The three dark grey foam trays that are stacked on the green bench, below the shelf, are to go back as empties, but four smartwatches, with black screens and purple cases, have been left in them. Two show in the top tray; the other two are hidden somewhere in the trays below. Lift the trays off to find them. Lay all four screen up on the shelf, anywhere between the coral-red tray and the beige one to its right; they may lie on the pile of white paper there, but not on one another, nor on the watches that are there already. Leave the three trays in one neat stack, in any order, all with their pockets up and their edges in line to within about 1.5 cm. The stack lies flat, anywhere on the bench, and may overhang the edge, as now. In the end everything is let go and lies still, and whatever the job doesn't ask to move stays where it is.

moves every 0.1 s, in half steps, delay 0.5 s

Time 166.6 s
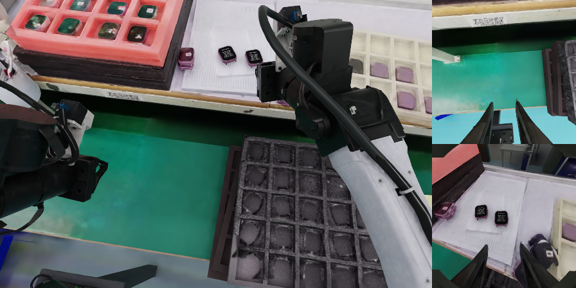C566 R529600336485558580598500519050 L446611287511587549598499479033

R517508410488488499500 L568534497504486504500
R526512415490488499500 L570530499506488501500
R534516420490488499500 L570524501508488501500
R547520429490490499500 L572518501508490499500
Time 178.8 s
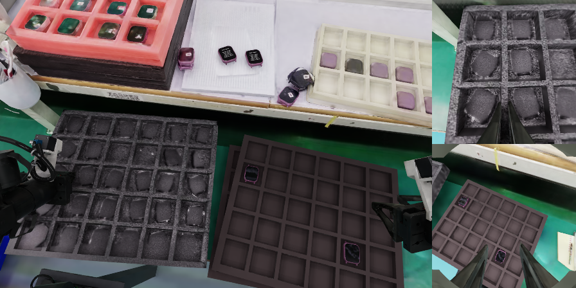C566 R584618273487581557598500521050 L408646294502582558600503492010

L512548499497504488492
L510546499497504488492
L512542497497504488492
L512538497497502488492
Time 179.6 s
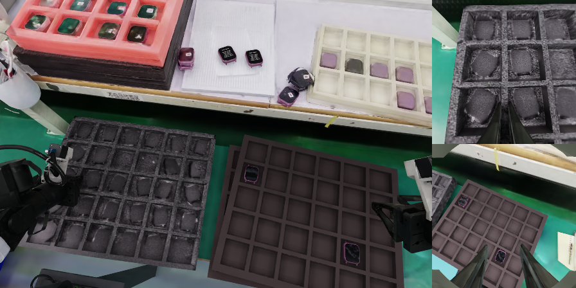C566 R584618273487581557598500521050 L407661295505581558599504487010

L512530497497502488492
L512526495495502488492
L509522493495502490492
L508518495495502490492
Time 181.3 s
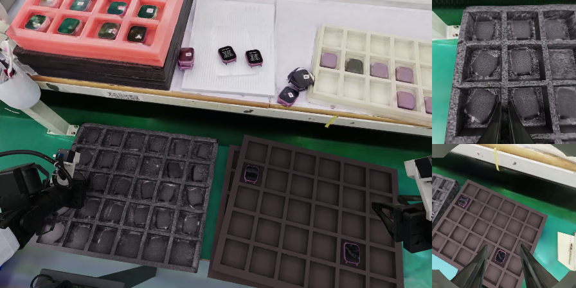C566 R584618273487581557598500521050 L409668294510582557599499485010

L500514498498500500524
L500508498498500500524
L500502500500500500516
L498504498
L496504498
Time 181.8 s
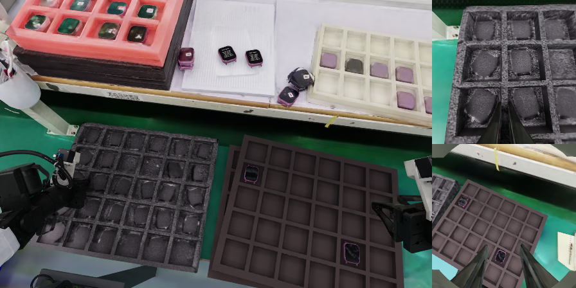C566 R584618273487581557598500521050 L409669295510581557599499485010

L496506496
R502522484502510500493 L493476507
R503544470502520500493 L492448517
R501538472500518502500 L488442525
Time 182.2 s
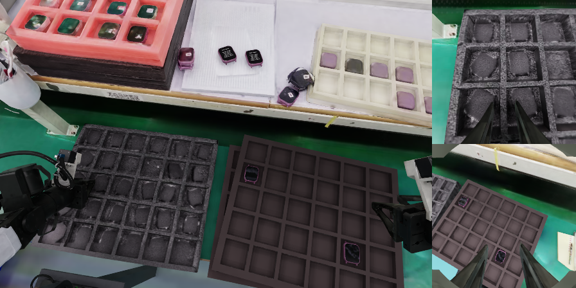C566 R584618273487581557598500521050 L409670295511581558599498484032

R507536471500520502500 L504422524511498505512
R511544473500524500500 L523416506509498505512
R509544469498524500500 L524418504509498505506
R511548465498528500500 L542434516513498507500
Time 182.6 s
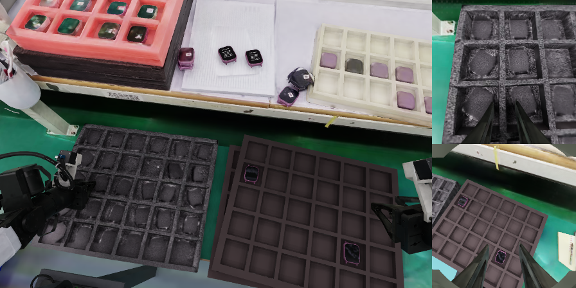C566 R583620272488581558598500520045 L410670293512583555599496485032

R512556463500532500500 L558456518509498507500
R514566454500536500500 L572468515507496505500
R513568452500538502500 L572468515507492505500
R515568452498538502500 L570466517509490505500
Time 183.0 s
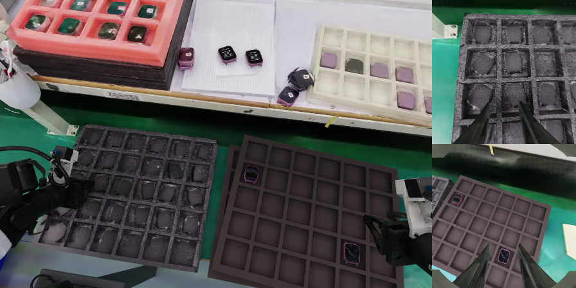C566 R583627267493580560599500511043 L412662293513584553599495485043

R518568454498538502500 L569462523509490505500
R516572460498532500500 L569464525508488503500
R517574464498526500500 L571466523508488503500
R514562477498518500500 L572468521508488503500
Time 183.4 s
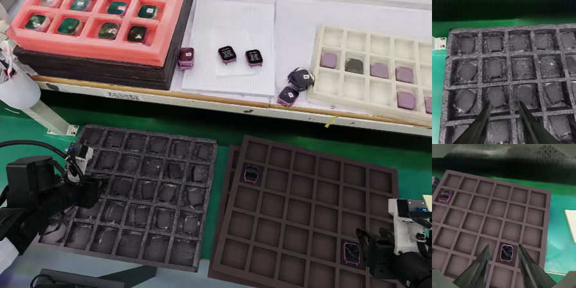C566 R583636260502579561600500497043 L424659293514583554598496480043

R511548489498510500500 L575468523510490503500
R510528497498506500500 L575468523510490503500
R508514497 L577468523510490503500
R508506497 L579466524510490503500
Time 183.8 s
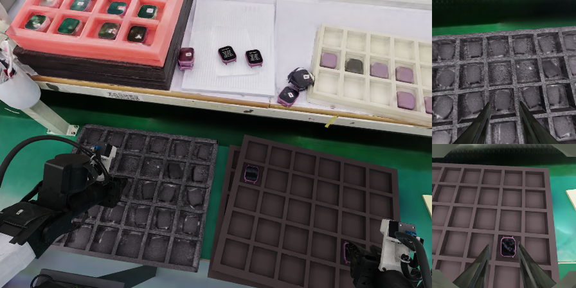C566 R583649252512578562598500481043 L440657294515583553597497478043

R508504499 L579466522510490501500
R508504499 L578468518510492501500
R508504499 L580470518510492503500
R506506497 L582470518510492503500
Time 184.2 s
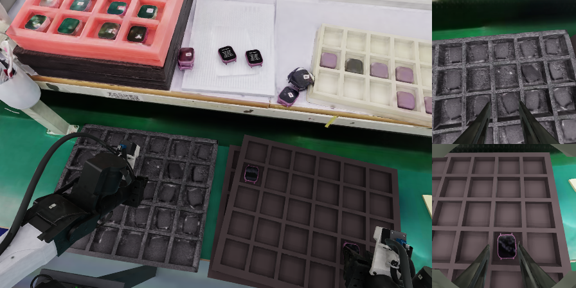C566 R584654251513578561598501478043 L452656294515583553597497477043

R504506498 L582470518510492503500
R502504498 L582470516510494501500
L584470516510494501500
L586470516510494501500
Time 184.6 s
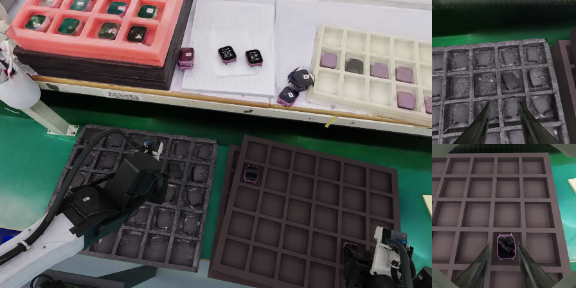C566 R585654251514578561597501477043 L468654296515583554597498477043

L586470516510496501500
L586472514510496501500
L586472514510496501500
L590472511510496501500
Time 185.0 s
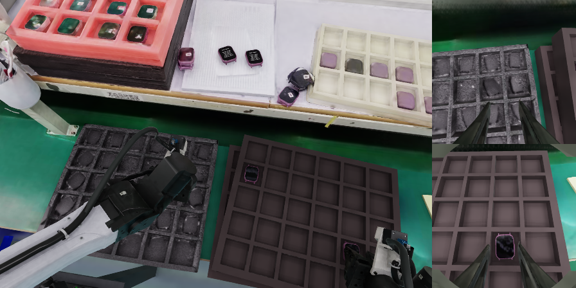C566 R585655251514578561597500476043 L480653297515583554597498477043

L590472511510496501500
L590472511510498501500
L590472511510498501500
L587474510510498501500
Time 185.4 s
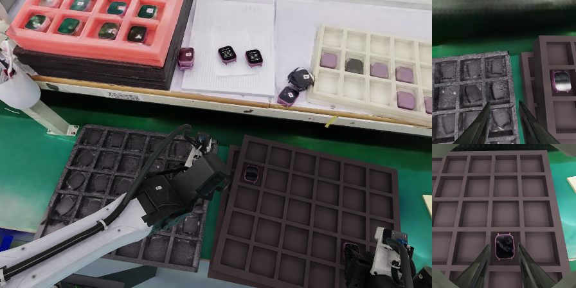C566 R585655251514578560597500476043 L496652298515582555597498476043

L581476508512498501500
L561480506510498501500
L545492506510496501500
L535500507510496501500
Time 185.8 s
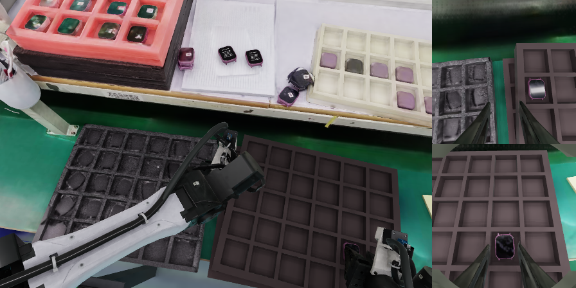C566 R585655251514578560597500476043 L511650299515583554597499475043

L532506503510498503500
L530506501508498503500
L528500501510498501500
L520492504510498501500
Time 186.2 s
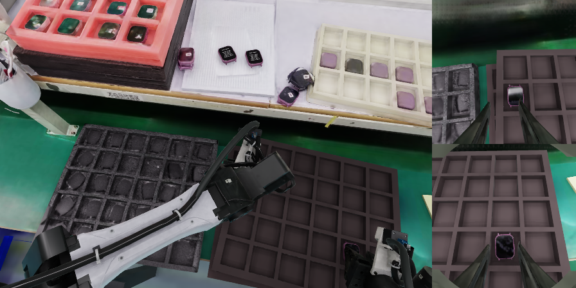C566 R585655251514578560597500476043 L521650300516582555597498475043

L516492502510498501500
L514494503510498501500
L514500503510498501500
L512504503510498501500
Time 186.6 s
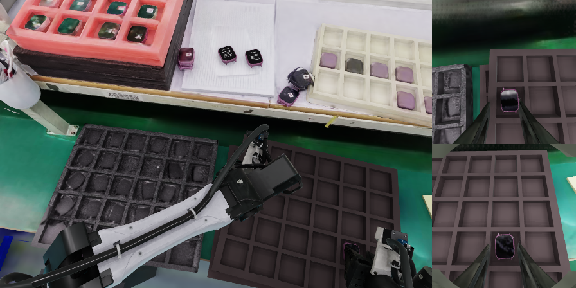C566 R585655251514578560597500476043 L525654300515582555597499475043

L510504501508500501500
L504504498508500503500
L500504496507500505500
L499504494505500508500
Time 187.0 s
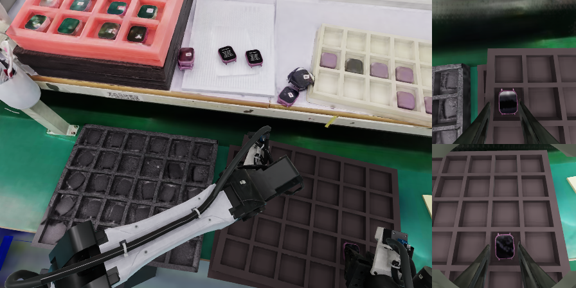C566 R585655251514578560597500476043 L525655301515582555597499475043

L502500496507500507500
L502500496507500505500
L502500496505500506500
L500500498505500506500
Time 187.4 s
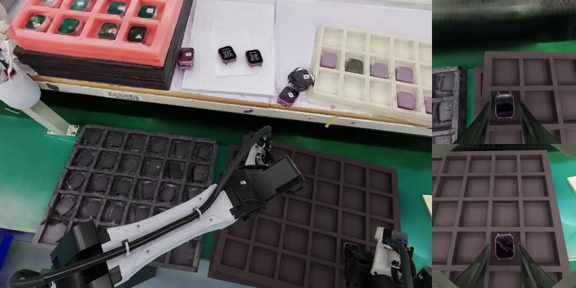C566 R585655251514578560597500476043 L527655301517581556597497476043

hold
L500496502
L502494502
L502494502
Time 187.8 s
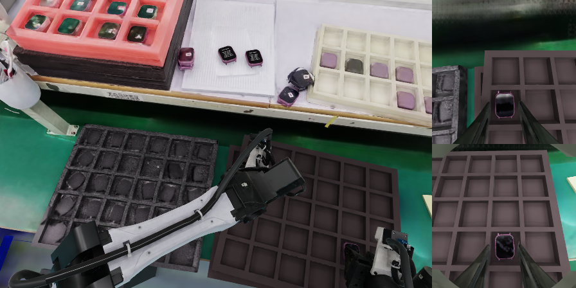C566 R585655251514578560597500476043 L527655301516580557597498475043

L504494502
L504494500
L504494500
hold
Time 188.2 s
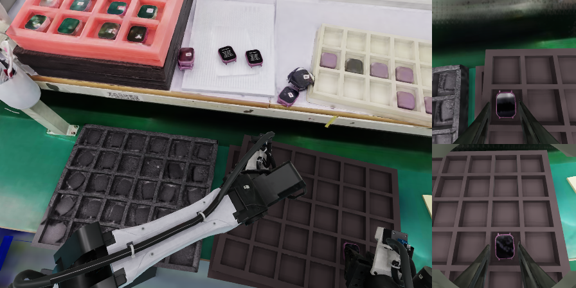C566 R585655251514578560597500476043 L526656301514580559597501476043

hold
hold
hold
hold
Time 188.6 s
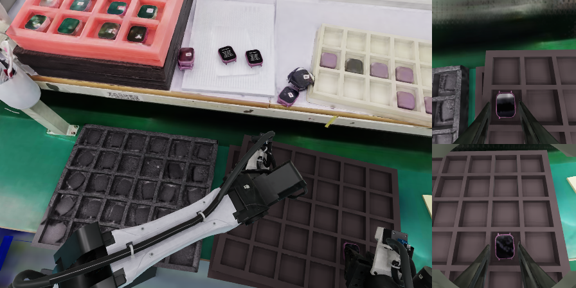C566 R585655251514578560597500476043 L527655301514580559597501476043

R502506500 L500506498
R504510498 L502512496
R504512496 L501514494
R500518496 L500520496
R498520498 L498524498
R496516500 L494526497
R496510500 L492526497
R496508500 L489526495
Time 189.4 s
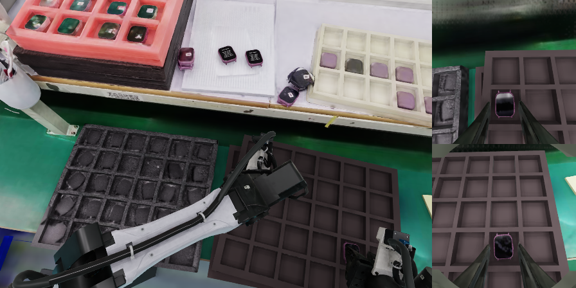C566 R586655251516578560597500475043 L527655301514579559597501476043

R496508500 L490526497
R496508500 L491526495
R494508501 L494518497
R494506499 L496510498
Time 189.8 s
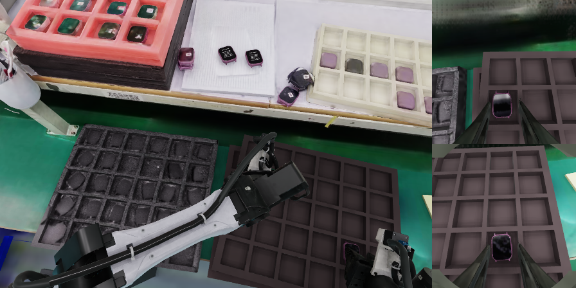C566 R586657250516578560596500474043 L528655301516579560597499475043

R496502500 L498504500
hold
hold
hold
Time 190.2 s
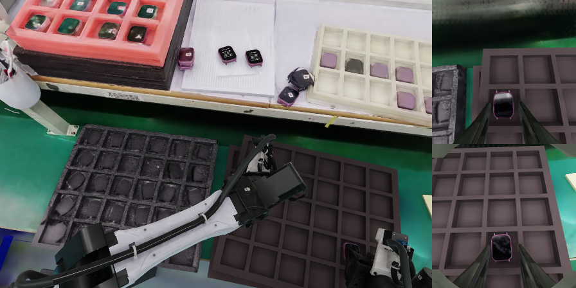C566 R586657250516578560597500474043 L527658300514580559597501475043

hold
hold
hold
R498506500 L498506500500498498500
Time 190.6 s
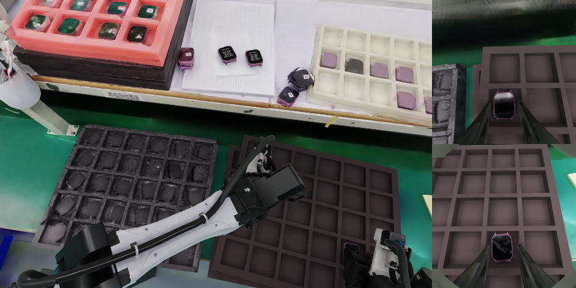C566 R586657250515579560597500475043 L527658300514580559597501475043

R496512500 L498512500
R496510500 L498510500
R498510500 L498508502
R498512500 L500512502
R498516498 L498516500
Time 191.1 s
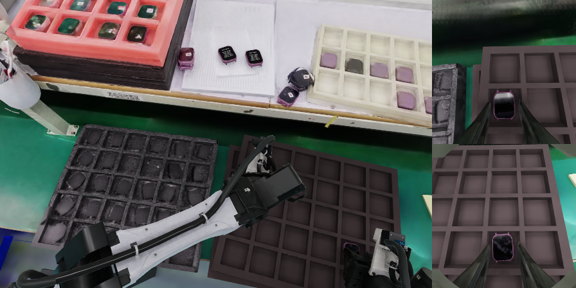C566 R586658250515578560597500476043 L527658300514580559597501475043

R498510498 L498512500
L498506500
hold
hold
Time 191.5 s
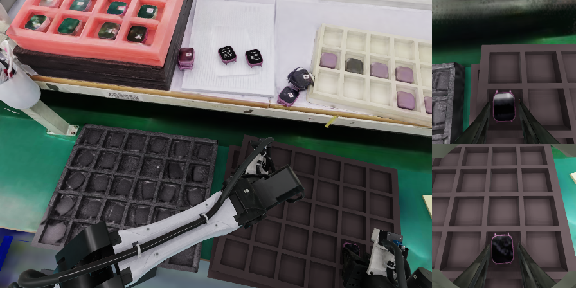C566 R586660250515578561597500476043 L527660300515579559597500475043

hold
hold
hold
hold
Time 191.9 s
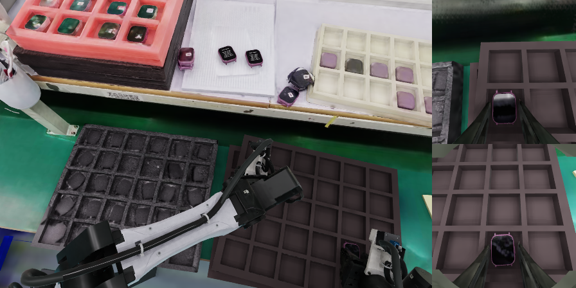C566 R586661250515578560597500476043 L527661300514580559597501475043

hold
R500498500500500498460 L500502500498500500460
R500498500500500498460 L500502502498500500460
R502498500500500498462 L500500500498500500463
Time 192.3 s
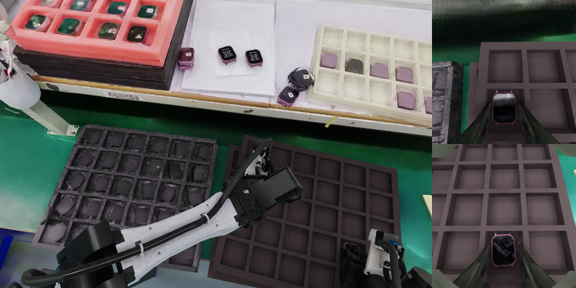C566 R585661250515579560597500476043 L527661300514580559597500476043

R502500500500502500462 L500500500498500500463
R502500500500500500462 L500500500498500500463
R507470507513500493490 L506454503503500492490
R510438515527500483490 L515410507508500481490
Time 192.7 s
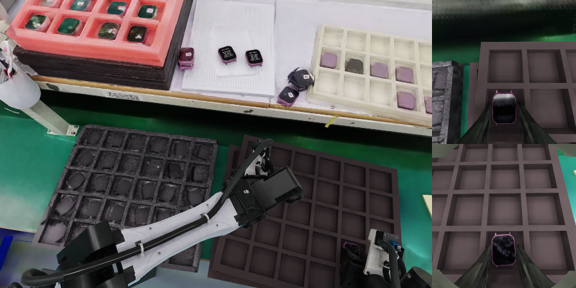C566 R585661250515578560597500476039 L527661300514580559597500476038

R499410528523498486490 L496370517510504481490
R488392537513496493490 L476334524512506483490
R491416531506498497490 L482342524512506483490
R493438531504500500490 L475354531514508483490
R485458528502498500490 L462378526511510489490
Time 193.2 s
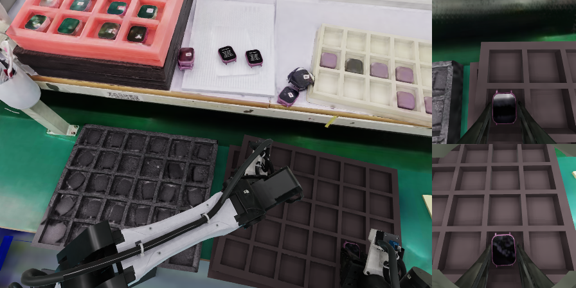C566 R585659251516576562597499476039 L527661300514580559597500476038

R479454532502496500490 L448388521509512493490
R488458523 L455410512508512495490
R488458525502500500490 L453412511508512497490
R483456530502498500490 L449416509508514499490
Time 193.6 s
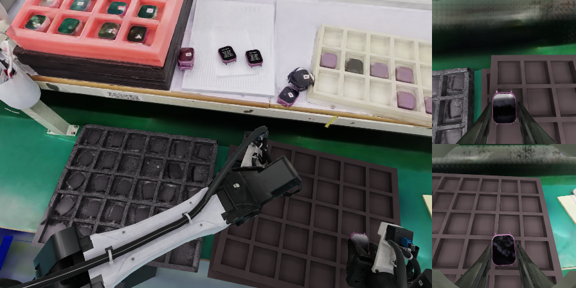C566 R583646256517570570598497479039 L524646302518577561597496475038

R475452537504496500490 L437408512508514499490
R487460527 L451418509508512497490
R487460527504500500490 L451414509510514497490
R483454534504498500490 L448414507508516497490
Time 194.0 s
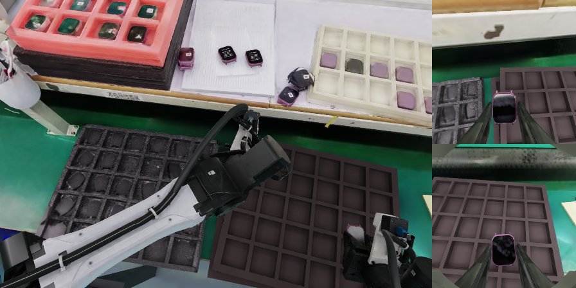C566 R579643259514570570598497483039 L518636306522575563596495473038

R476448541506494499490 L435408510508516499490
R487458529 L450418507508512497490
R485458530504496500490 L454412506510514495490
R479452534506496499490 L455408508512516495490
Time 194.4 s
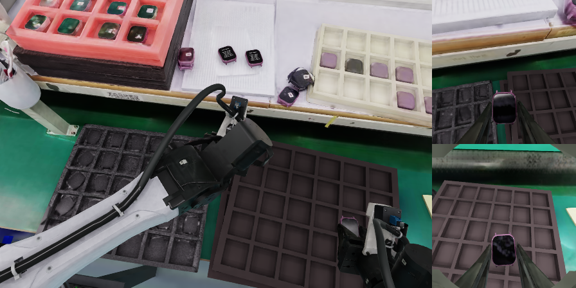C566 R575639263511570570599497487039 L511628309524574564595496469038

R472446541506494499490 L445390517514516495490
R483458528 L459394512515512492490
R481456532504496502490 L470390525519512490490
R476450539504494502490 L473394537519510490490
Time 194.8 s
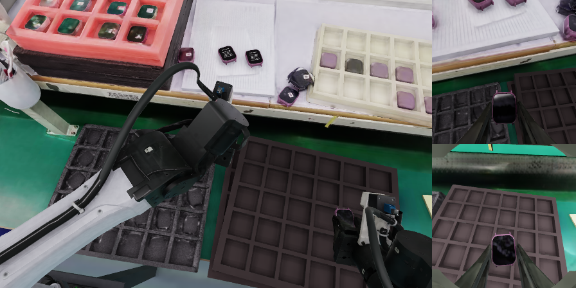C566 R572636267508571570600498490039 L503621311524574563594499466038

R474448539506492499490 L474404539517508492490
R468448541506492499490 L489424551517506492490
R462444548504490500490 L510450559514504495490
R457438554504488502490 L523472570512500497490
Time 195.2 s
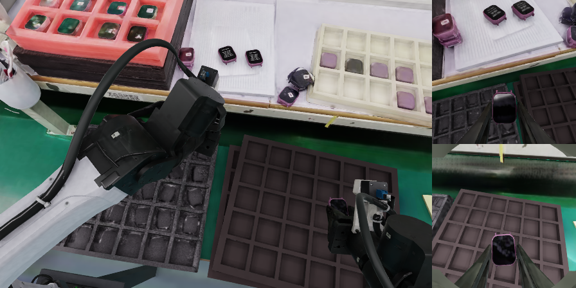C566 R567632272505571570600498494039 L496614315525573563593500462038

R455436557504488502490 L527476574514496497490
R453436555504488502490 L527482570512494497490
R451438555504486502490 L523484570512494497490
R451438555504486502490 L510504559506492499490
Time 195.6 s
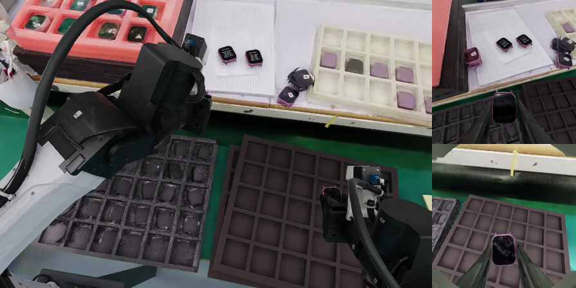C566 R561626279500570571600498501039 L494602324529566569593499462038

R451440555504486502490 L501524550498494502490
R447440555504484502490 L495520535
R447440555504484502490 L495504527
R449444551504482502490 L494492517506498495490
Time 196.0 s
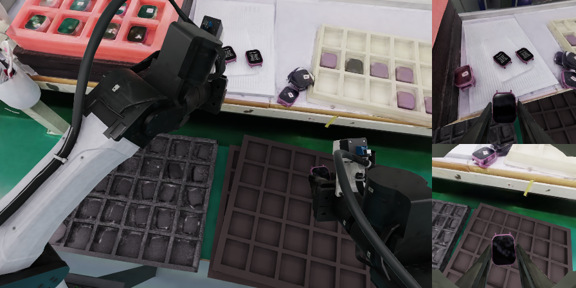C566 R555619287495570571600499508039 L500604334529564571593499463038

R454450545504484502490 L493492515
R459456536504484502490 L491496509
R470468523504486502490 L490494505
R474472519502488502490 L490494505
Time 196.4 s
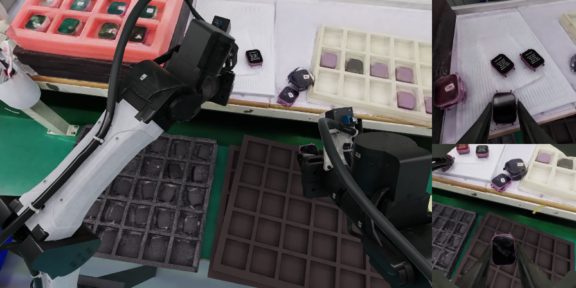C566 R546610297490569572599499514039 L503610341526566570594501465038

R474474519502488500490 L490494503
R472472521502488502490 L490494503
R473476517502488500490 L490494503
R477478514502488500490 L490494503
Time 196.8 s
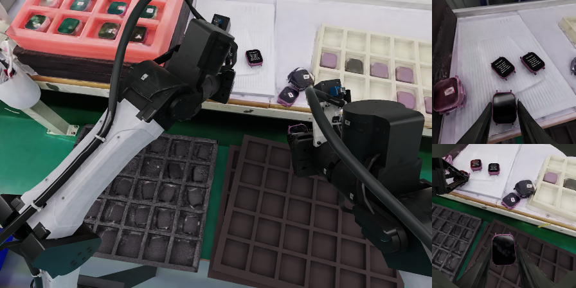C566 R541605303487568572598499519039 L503610343526565572594500466038

R477478514502488500490 L492494503
R477478516502488502490 L492494503
R477480514502490502490 L492494503
R481484510502490500490 L492494503
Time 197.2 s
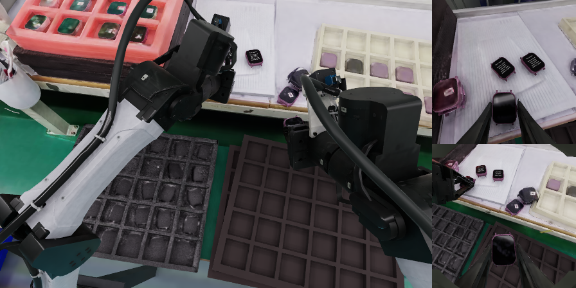C566 R539603305485568572598500521039 L503610343527565572594500465038

R484486506500492500490 L492494501
R486488505502492500490 L494494501
R488488505502492500490 L498496498
R488488505502492500490 L502496496
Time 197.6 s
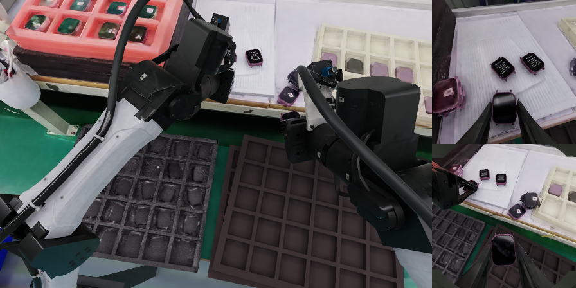C566 R537601307484568572597500523039 L503610343527565571594499465038

R488488505502492500490 L504496496
R490492503502494502490 L504496496
R492496501 L504496496
R496498500 L506496495
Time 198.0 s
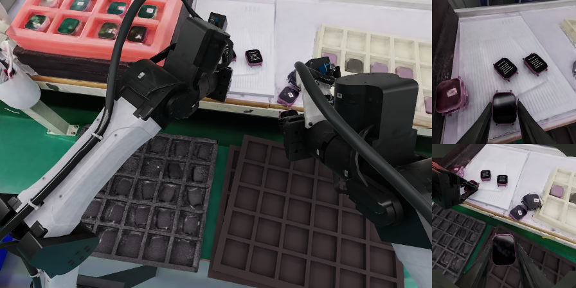C566 R537601308483568571597500523039 L502610344527565572594499466038

L506496495
L506496495
L508496495
L506496495
